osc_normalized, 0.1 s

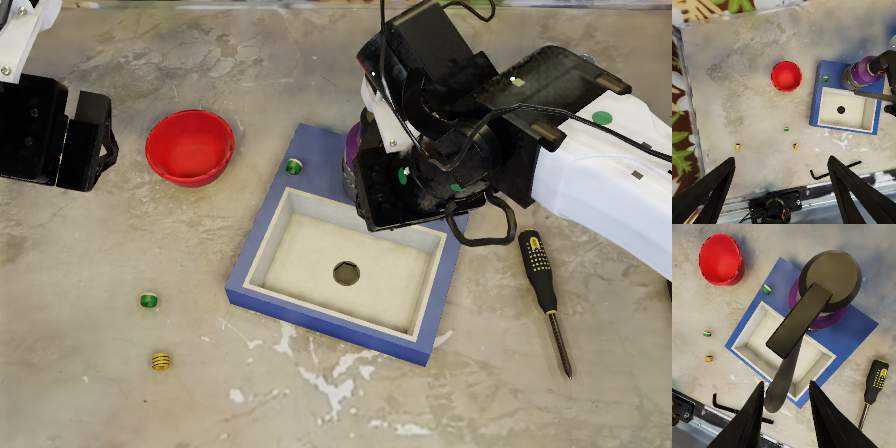R 315 -50 166, 28 25 -92, 31 -94 -16, 44. L 296 219 289, 43 -9 -90, -20 -98 0, 94. Camera 4 0 696, 48 0 -88, 0 -100 0

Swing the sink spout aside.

[0.011, -0.043, 0.000, -0.046, -0.030, 0.093, 0.06, 0.000, 0.000, 0.000, 0.000, 0.000, 0.000, -1.00]
